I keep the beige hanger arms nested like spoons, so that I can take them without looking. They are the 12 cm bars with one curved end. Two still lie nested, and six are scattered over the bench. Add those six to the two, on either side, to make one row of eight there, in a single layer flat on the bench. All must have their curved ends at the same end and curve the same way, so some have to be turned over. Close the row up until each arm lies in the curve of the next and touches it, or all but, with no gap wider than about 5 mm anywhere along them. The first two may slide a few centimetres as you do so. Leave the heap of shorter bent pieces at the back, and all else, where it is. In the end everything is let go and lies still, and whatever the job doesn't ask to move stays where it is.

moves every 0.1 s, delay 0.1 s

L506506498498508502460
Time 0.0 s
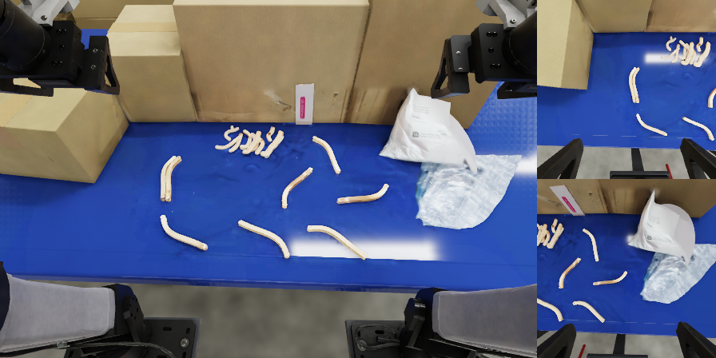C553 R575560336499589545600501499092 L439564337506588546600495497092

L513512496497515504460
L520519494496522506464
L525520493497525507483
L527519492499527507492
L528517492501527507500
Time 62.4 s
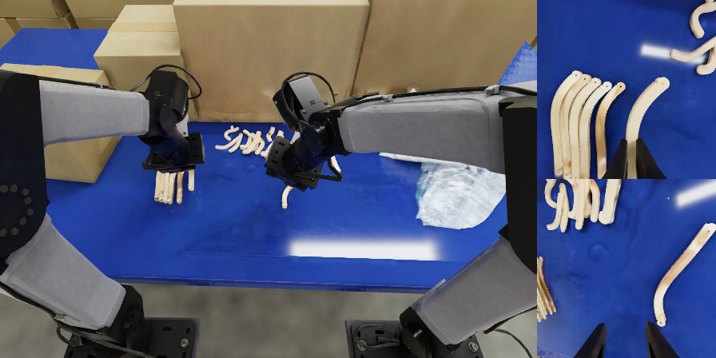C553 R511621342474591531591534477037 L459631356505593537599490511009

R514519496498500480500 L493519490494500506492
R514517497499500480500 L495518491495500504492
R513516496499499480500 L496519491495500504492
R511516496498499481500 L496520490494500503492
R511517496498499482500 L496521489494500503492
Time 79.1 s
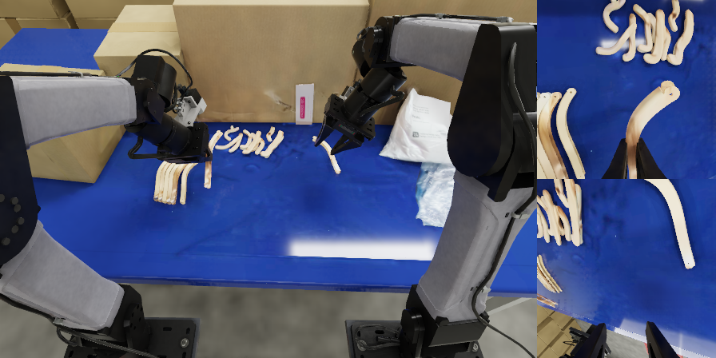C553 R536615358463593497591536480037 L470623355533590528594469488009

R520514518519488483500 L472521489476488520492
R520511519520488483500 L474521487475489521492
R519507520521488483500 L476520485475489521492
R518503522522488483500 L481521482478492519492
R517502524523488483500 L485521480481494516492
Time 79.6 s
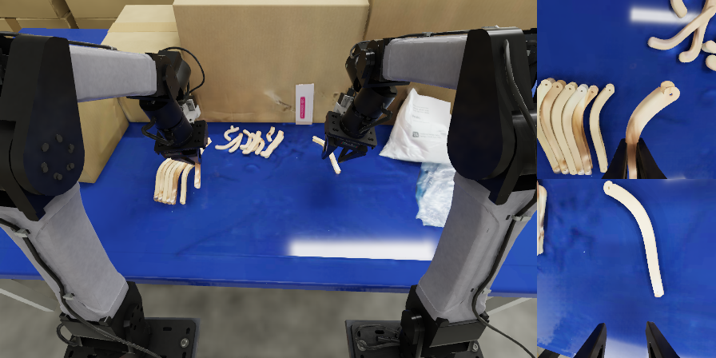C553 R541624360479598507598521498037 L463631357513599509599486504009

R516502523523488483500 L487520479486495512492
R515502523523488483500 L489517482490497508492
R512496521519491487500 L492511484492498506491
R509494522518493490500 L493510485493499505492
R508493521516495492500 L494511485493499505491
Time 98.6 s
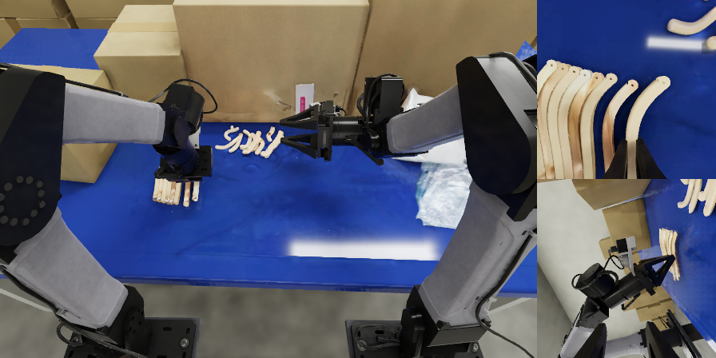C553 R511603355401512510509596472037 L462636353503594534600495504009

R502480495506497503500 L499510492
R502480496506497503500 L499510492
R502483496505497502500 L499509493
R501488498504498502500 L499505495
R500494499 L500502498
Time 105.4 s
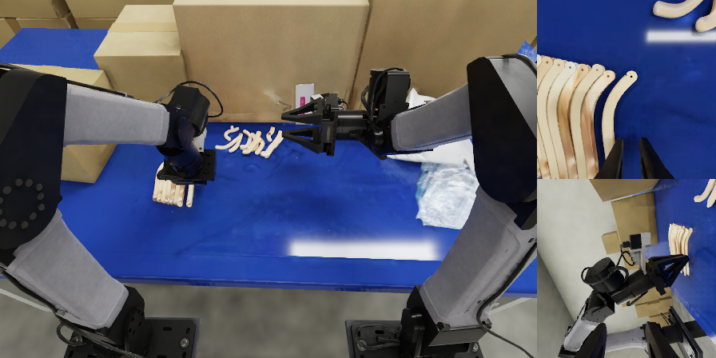C553 R511598355401509507507597477037 L465636351504595532600496498017

L504509504
L503508503
L501504502
L500501502
hold
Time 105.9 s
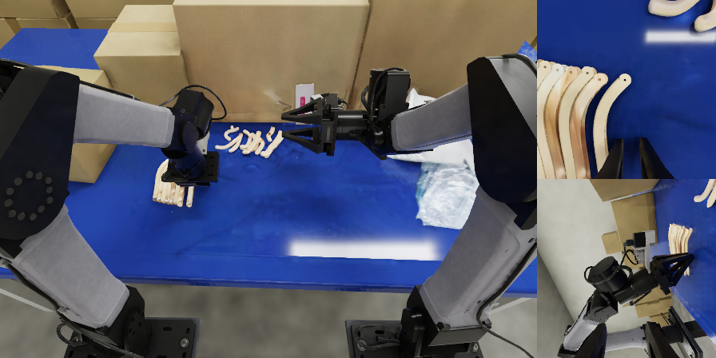C553 R511598355401509507507597477037 L466638351504595532600496498017

hold
hold
hold
hold
hold
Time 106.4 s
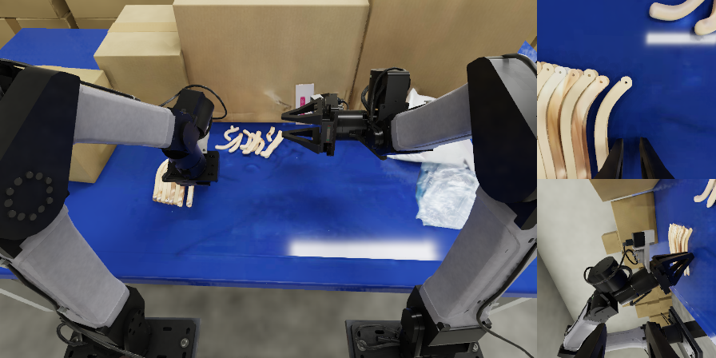C553 R511598355401509507507597477037 L466638352504594533600497499017

L500500499499500500540
L500500499499500500540
L500500499499500500537
L500500500499500500518
L500500500499500500509
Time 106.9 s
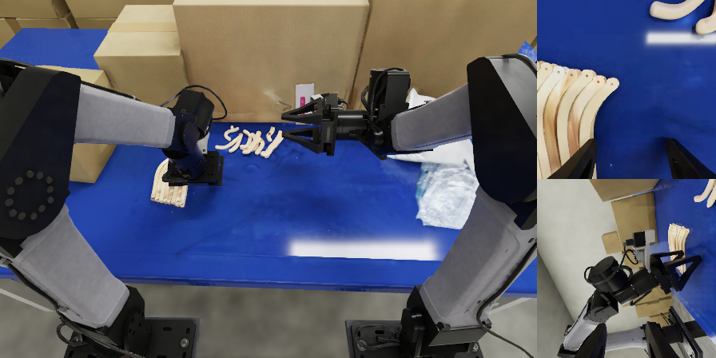C553 R511598355401509507507597477037 L466639352504595532600497499074

L500499500
hold
L500498500
L500498500
L500498500
L500498501
L500497501
L501497502
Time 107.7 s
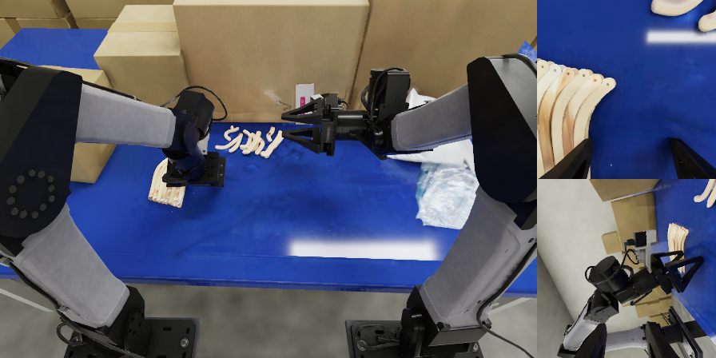C553 R511598355401509507507597477037 L466639351503595532600497499074

L501498502
L503497501
L505495499
L507489498
L508482498
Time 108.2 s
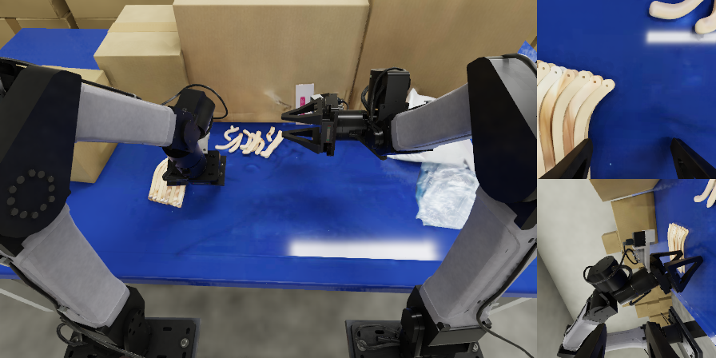C553 R511598355401509507507597477037 L467638351504595531600497498074

L506470499
L503460500
L497454494
L491454486
L486458479
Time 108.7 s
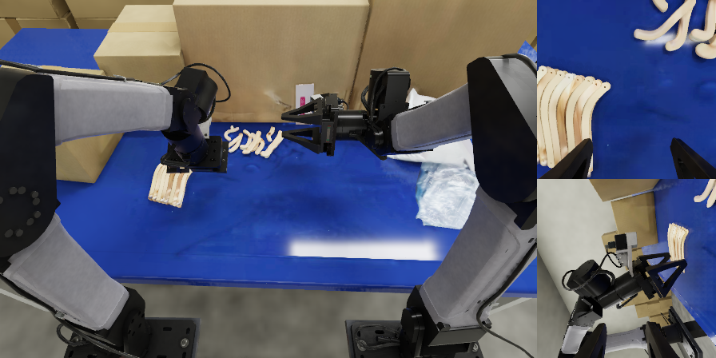C553 R511598355401509507507597477037 L468624351505594533600496498074

L485461478
L488474484
L491486489
L495495492
L496496495
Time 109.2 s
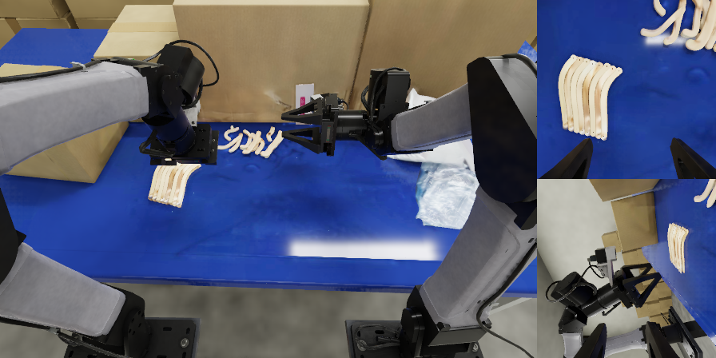C553 R511598355401509507507597477037 L465617347504595531600497499074

L497495498
L498495500
L500495500
L501497501
hold
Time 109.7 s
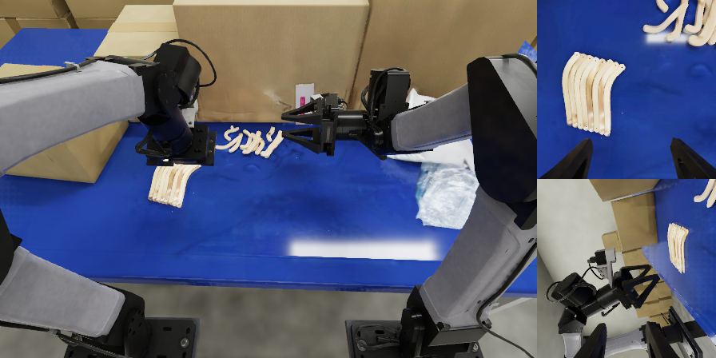C553 R511598355401509507507597477037 L465615346503595532600497498074

hold
hold
hold
hold
hold
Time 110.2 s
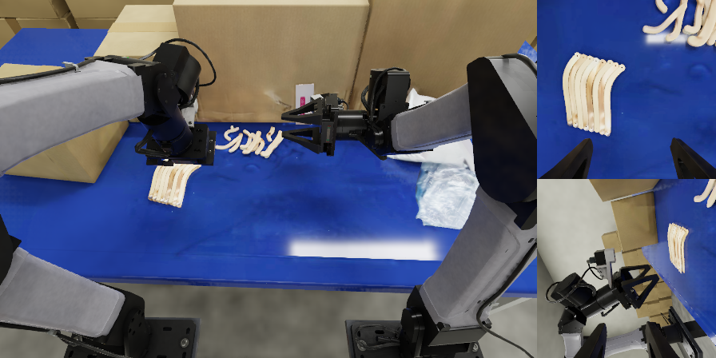C553 R511598355401509507507597477037 L465615346503595532600497498074

hold
hold
hold
hold
hold
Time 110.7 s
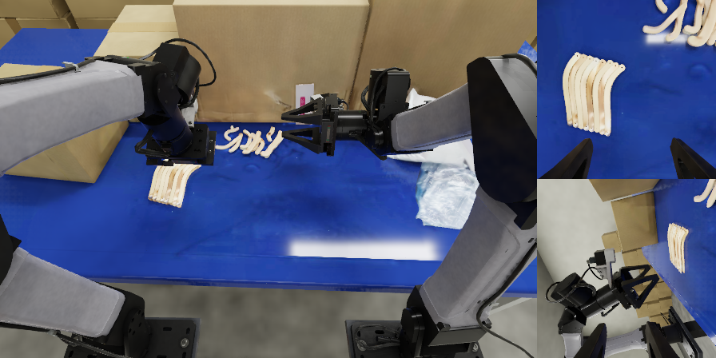C553 R511598355401509507507597477037 L465615346503595532600497498074

hold
hold
hold
hold
hold
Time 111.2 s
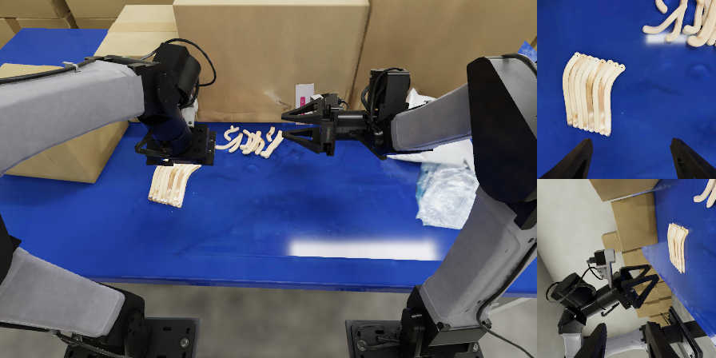C553 R511598355401509507507597477037 L465615346503595532600497498074

done
